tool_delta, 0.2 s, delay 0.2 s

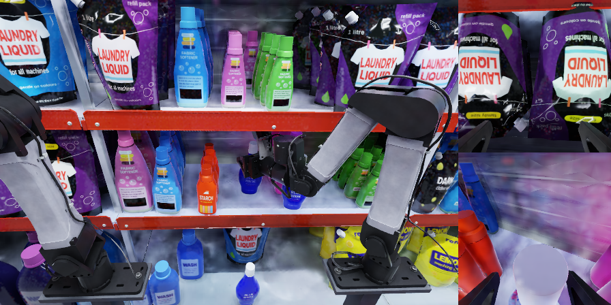R 70 388 658, -49 20 85, 87 1 50, 74. L -562 294 418, -1 56 83, -100 0 -1, 92. Camera 519, 1 49 87, 100 -1 0

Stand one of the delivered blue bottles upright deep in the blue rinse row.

R509496486498504504501 L500500500
